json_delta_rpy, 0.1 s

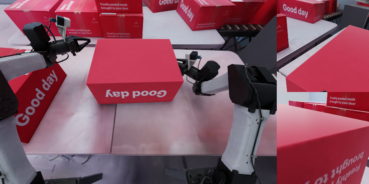R 546 -245 124, 66 74 7, 74 -67 12, 17. L 592 201 221, 47 -88 -6, -87 -48 14, 0. Camera 69 -4 555, 54 -6 -84, -6 -100 3

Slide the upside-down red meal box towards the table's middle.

{"right": {"position": {"x": 3.8, "y": -4.8, "z": -9.5}, "rotation": {"roll": 0.3, "pitch": 1.7, "yaw": -1.6}, "grip": 0.20}}
